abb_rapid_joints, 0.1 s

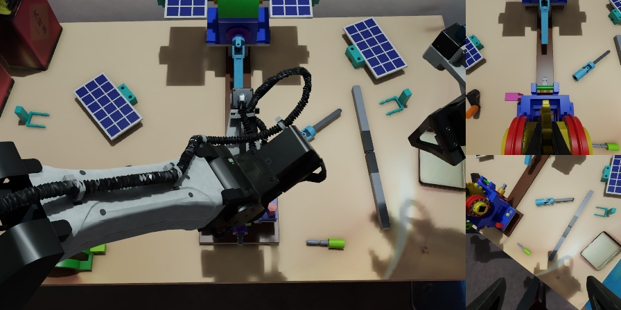R joints -7 82 63 -55 -24 -37, 301 -280 308, 29 37 -88, 57 -81 -16, 82. L joints -59 116 72 -23 -34 -51, 307 -16 206, 65 1 -76, 0 -100 -1, 10. Camera 12 -7 856, 41 0 -91, -1 -100 -1
T_ROB_R: MoveAbsJ [-7.1,82.1,62.7,-55.4,-24.1,-37.1], vmax, fine, tool0;
T_ROB_R: g_MoveTo 81.6;
T_ROB_L: MoveAbsJ [-59.0,115.7,71.9,-22.7,-34.3,-51.5], vmax, fine, tool0;
T_ROB_L: g_MoveTo 10.0;

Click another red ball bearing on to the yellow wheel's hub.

T_ROB_R: g_MoveTo 81.8;
T_ROB_L: MoveAbsJ [-57.0,116.5,76.2,-29.3,-28.6,-51.7], vmax, fine, tool0;
T_ROB_L: g_MoveTo 0.0;
